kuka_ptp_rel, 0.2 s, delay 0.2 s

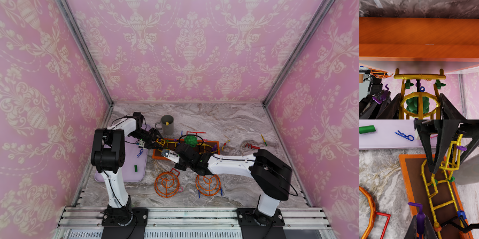R joints 61 103 59 1 10 -24, 263 86 96, 51 52 -69, 86 -31 40, 10. L joints -2 114 76 -54 50 -88, 345 161 89, -5 -76 -65, 100 -6 0, 51. Camera -120 58 882, 63 0 -78, 0 -100 0

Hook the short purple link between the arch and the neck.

R: PTP_REL {A1 1.45, A2 -1.67, A3 -3.91, A4 10.93, A5 6.37, A6 -0.59}
R: GRIP(0.0)
L: PTP_REL {A1 -2.82, A2 -2.23, A3 1.66, A4 -0.91, A5 -8.20, A6 -4.40}
L: GRIP(9.5)
